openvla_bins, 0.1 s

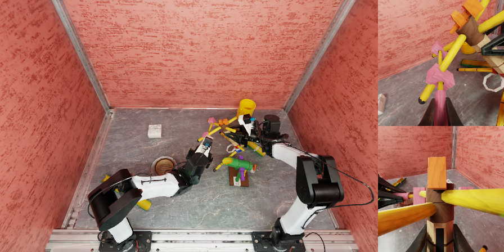R 182 29 860, -95 -13 30, 30 -71 63, 28. L 66 85 831, 30 -58 76, 91 41 -4, 14. Camera 883, 1 -63 -77

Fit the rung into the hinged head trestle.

127 128 128 128 128 128 0 128 128 128 128 128 128 30
